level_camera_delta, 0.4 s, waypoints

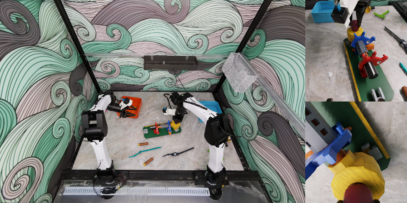R 180 778 478, -2 100 0, 41 0 91, 31. L -119 692 492, 93 36 -4, -6 3 -100, 46. Camera 887, 0 76 65, 100 -1 0

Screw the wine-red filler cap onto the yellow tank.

R500504500497605500496 L500500500500500500499
